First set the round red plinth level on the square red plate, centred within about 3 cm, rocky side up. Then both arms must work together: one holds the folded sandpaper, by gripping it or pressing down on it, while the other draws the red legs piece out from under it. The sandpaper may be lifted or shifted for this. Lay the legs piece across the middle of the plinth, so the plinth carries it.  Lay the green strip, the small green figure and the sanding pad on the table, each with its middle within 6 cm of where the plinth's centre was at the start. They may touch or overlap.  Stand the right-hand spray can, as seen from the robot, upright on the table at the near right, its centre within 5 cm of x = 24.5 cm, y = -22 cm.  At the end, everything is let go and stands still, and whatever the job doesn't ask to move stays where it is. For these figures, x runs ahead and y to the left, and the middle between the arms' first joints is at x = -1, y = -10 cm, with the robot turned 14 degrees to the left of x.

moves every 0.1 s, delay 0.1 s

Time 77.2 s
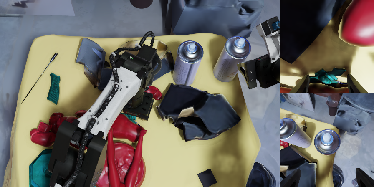C569 R570691348472574562592501540092 L491739327496599488596500472059

L504507506503500499494
L504507505503500499500
L504507505503500499500
L504507505
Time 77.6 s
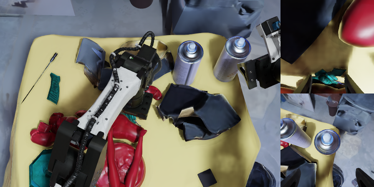C569 R570691348472574562592501540092 L491739328497599488596500472054

L504507505503500499492
L504507505503500500492
L504507505503500500495
L504507505
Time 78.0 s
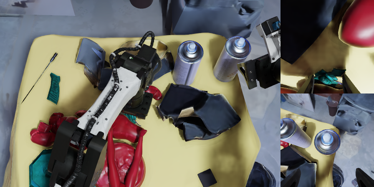C569 R570691348472574562592501540092 L491739328497599488596500472046

L504507504
L504507505
L504507505502500499493
L504507504502500499493
L503507504502500500495
L503507504
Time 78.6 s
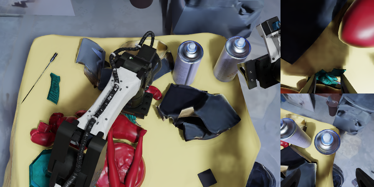C569 R570691348472574562592501540092 L491739328497599488596500472040

L503507503
L503507504
L503507504502500500491
L503507504502500500491
L504508504502500499495
L503508503
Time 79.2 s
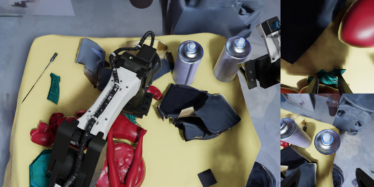C569 R570691348472574562592501540092 L491739328497599489596500472031

L503508503
L503507502
L503507502
L503507502
L503507502
L503507502
L503508502
L503507502
L503507502
L503507502
L503507502
L503507502
L503507502
L503508502
L503507502
L501503502500499500500
L499499501
L499499502499494502500
L498499503497489503500
L497499504496485504493
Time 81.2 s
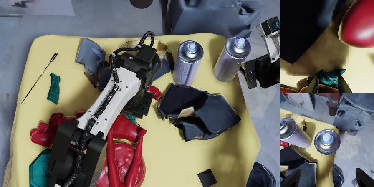C569 R570691348472574562592501540092 L491739328496599488596500473031

L496499504496482504493
L496501503498486503495
L498502501498490503500
L498503501499493502500
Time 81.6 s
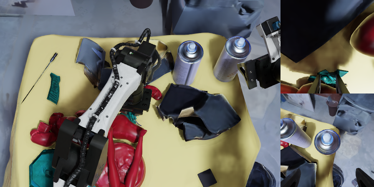C569 R570691348472574562592501540092 L491739329496599484599502483025

L497504501499495502500
L497504501500495502492
L496504501500496502492
L495504501500496502490
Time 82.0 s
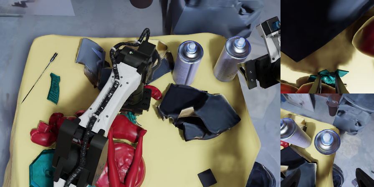C569 R570691348472574562592501540092 L490739329496599484599502485018

L497504502500496501493
L498505501500496501491
L499505501500497501494
L499505501500497501486
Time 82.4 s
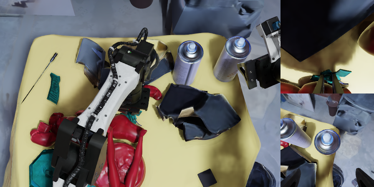C569 R570691348472574562592501540092 L490739329496599483599502485014

L499505501500497501486
L499505501500497501486
L499505501500497501490
L499504501
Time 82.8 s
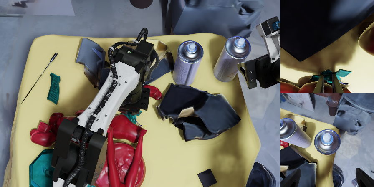C569 R570691348472574562592501540092 L490739329496598483599502486014

L499505501
L499505501
L499504501
L499504501
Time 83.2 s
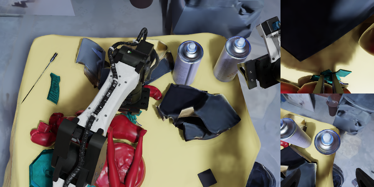C569 R570691348472574562592501540092 L490739329496598483599502487014

L499504501
L499504501
L499504501
L499504501
L499504501
L499504501
L500502503501499501490
L500500505
L501499511503500501490
L502498517505500501490
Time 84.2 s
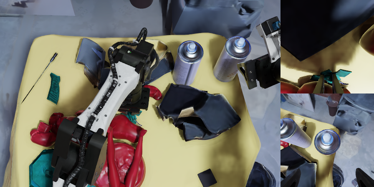C569 R570691348472574562592501540092 L490739329495598483599502488014

L502495522508500500490
L501491525511500500490
L496477525520499499490
L492463526528497499490
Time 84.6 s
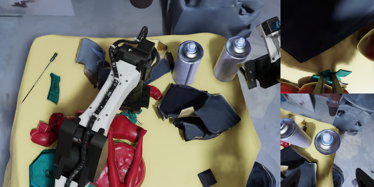C569 R570691348472574562592501540092 L490739330496599484599503489014

L476453532532493500490
L463444540532489501490
L449442547530484500490
L438443546527481500490
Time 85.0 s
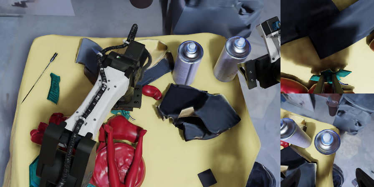C569 R570691348472574562592501540092 L480734335495600503600505499014

L432452542520478501490
L430461539515476502490
L434471536511476502490
L438479535508476502490
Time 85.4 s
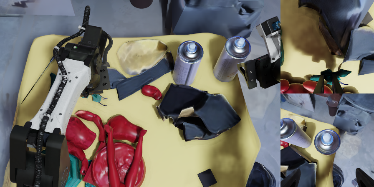C569 R570691348472574562592501540092 L454727349492598516595503530014

L456503524497484500490
L472521513489492497490
L489521503488498496490
L500512494490501496490
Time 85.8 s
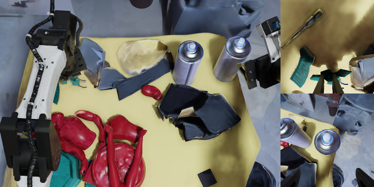C569 R570691348472574562592501540092 L443737357491599509591504542014

L504500491492503496490
L504503491493503497490
L504503491493503497490
L504502491495503498490
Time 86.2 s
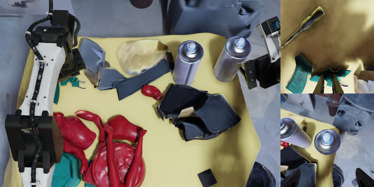C569 R570691348472574562592501540092 L443737357494600506591503542014

L504502491495503499519
L504502491495503499519
L504501491495503499515
L504496492497503499500
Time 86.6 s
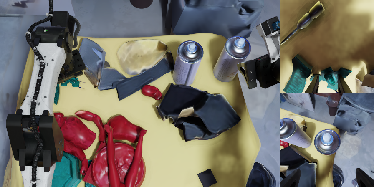C569 R570691348472574562592501540092 L443739356494600504591504542031

L504494493497503499500
L503495494497503499500
L503495494498503499500
L502495499
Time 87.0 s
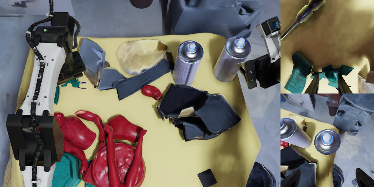C569 R570691348472574562592501540092 L444739354495600500591504540031

L501495502
L500495502
L500495502
L500495502
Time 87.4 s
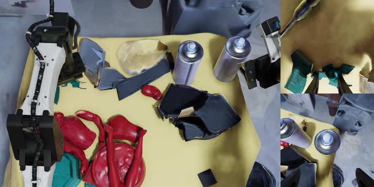C569 R570691348472574562592501540092 L444739354495600501592504539031

L500495503
L500496503
L501496503
L500496503
L500496503
L500496503
L501496502
L500496502
L500496502
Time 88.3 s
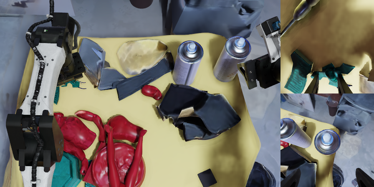C569 R570691348472574562592501540092 L444739354495600501592504539031

L500496503
L500496503
L500484502503500501500
L500472502504501501500
L502453497510505502500
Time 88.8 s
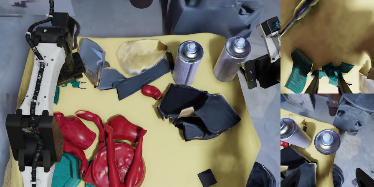C569 R570691348472574562592501540092 L444737354495600502592504539031

L504440491516509503500
L513433486519518504517
L521432496524525504517
L532445500524531504532
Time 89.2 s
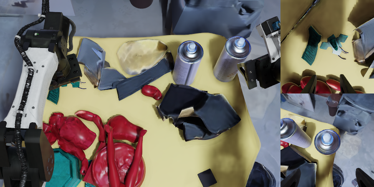C569 R570691348472574562592501540093 L446716345496599515596500528047

L538461495519534504523
L549478486512533503513
L558485481507532502500
L569493473503531502500
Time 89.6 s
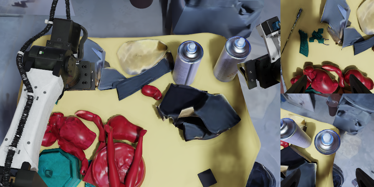C569 R570691348472574562592501540093 L460705337501596528600500495071

L574497467502531501500
L575500462500530501500
L574500461500529501500
L574500462500527500500
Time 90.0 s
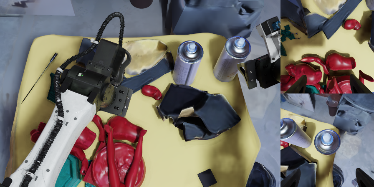C569 R570691348472574562592501540093 L484704323509596525593502462071

L573502458499527501500
L572502456498527501500
L571503455497527502500
L571502455496527502500
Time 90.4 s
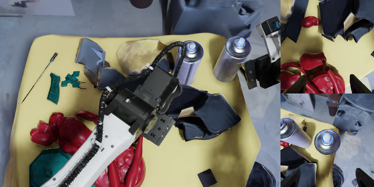C569 R570691348472574562592501540093 L509703307515597521577502436071

L573503457496527502500
L570518461494526504500
L563531461493525507500
L549547468490519514500
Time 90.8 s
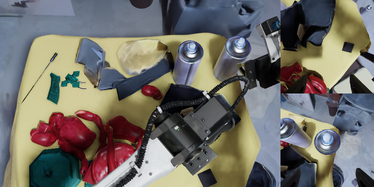C569 R570691348472574562592501540093 L534704291520597513553501415071

L538556473488514519500
L526557481488509520500
L513555484489507520500
L500538489492504515500
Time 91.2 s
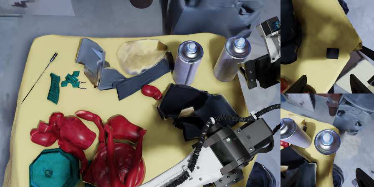C569 R570691348472574562592501540093 L545717286508600504543500410071

L495523493495502510500
L494513496497501507500
L497511498498501505500
L498511498498501505500
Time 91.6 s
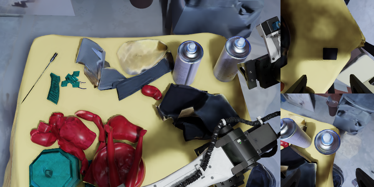C569 R570691348472574562592501540093 L544720284503600501542499409071

L498512499498501505500
L498513499498501504500
L498512498499501504500
L498508498
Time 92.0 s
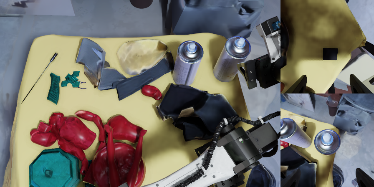C569 R570691348472574562592501540093 L544722284500600499542499409071

L499504499
L499502499
L499502500
L499502500
L499502500
L499502500
L499502500
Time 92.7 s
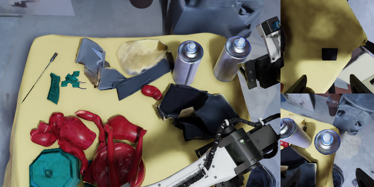C569 R570691348472574562592501540093 L544722284500600499541499409071

L499502500
L499502500
hold
hold
hold
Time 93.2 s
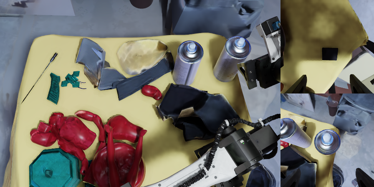C569 R570691348472574562592501540093 L544723284499600499541500409071

hold
R496507506 L501514500
R493514512 L501527499500502500500
R490523520 L502535499
R488531526 L509530502502503495500
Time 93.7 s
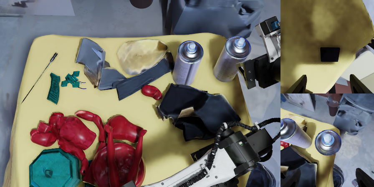C569 R568693350471574561591502541093 L540732281493600496541499409071

R489533529 L513518505504503493500
R491530529 L516508507504502492500
R494522526502503499500 L515501507504502492500
R497516524503503498500 L513500506503501493500
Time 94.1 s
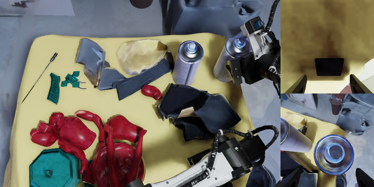C569 R563705356469575558591505542093 L541739281495600497539499408071

R499511522504503498500 L509502504503501495500
R500508522504503498500 L509502504502501495500
R499507522504503498500 L509504504502500495500
R499508521504503498500 L508507504502500495500
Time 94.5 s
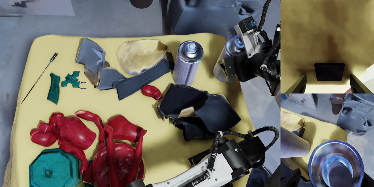C569 R562708360469575559591505542093 L541740281494600498539500408071

R500506517503503498500 L508507504501500495500
R501503513503502498500 L508507503501500496500
R503500511503502497500 L508506503501500496500
R503498511503502497500 L508507503501500496500
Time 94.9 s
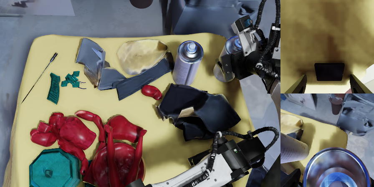C569 R561710361469575559591505541093 L541740281495600498538500408071

R503499510503502498481 L508507503501500496476
R503500510503502498481 L507507503501500496476
R502502507502502498483 L507505503501500496480
R501502505501501499493 L507505503501500496492
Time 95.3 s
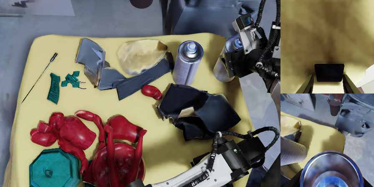C569 R562709363472574561592502540071 L542740282496600498538500408045

R500500503501501499489 L506505503500500497489
R499500501500500500492 L505505502500500497492
R499499501500500500485 L505505502500500497485
R499499500500500500485 L505505502500500497485
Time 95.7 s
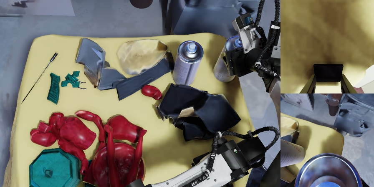C569 R562710364473574561592501539067 L542740282496600498538500408041

R499499500500500500486 L505505502500500497486
L505505502
L505505502
L505505502
L505505502
L505505503
L505505503
L505505503
L505505503
L505505503
L505505503
L505505503
L505505503
L504498502
L503492502
L498479501503499493490
L493467501505498488490
R500487499 L485450503508495483490
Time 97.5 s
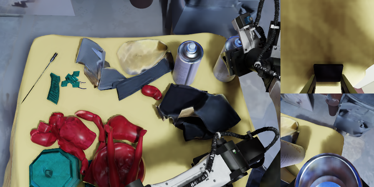C569 R562710364473574561592501539067 L540739281498600499538500408041

R501474498 L484434507510493479490
R501456497 L483418521513489475490
R502442496 L480412531514485475490
R500436486 L472417534512482477490
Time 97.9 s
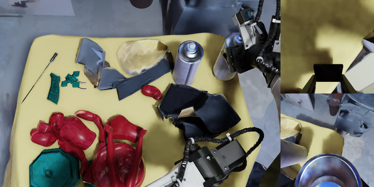C569 R561698365473574562592501540067 L528720283512599509546502411041

R498437475500499500490 L466425533511481480490
R493456449498495500490 L455440535508477484490
R488463427499491500490 L448449538507474487490
R484467411502487500490 L439464543505470491490
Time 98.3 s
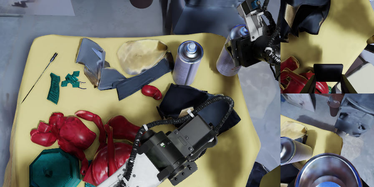C569 R560692356472577557591503541067 L515707293520596519562502421041

R482468409505485501490 L434474544503468493490
R482472414508483501490 L431481543502468495490
R482480416507483502490 L430483542502468496490
R482486417506483502490 L430481542503468496490
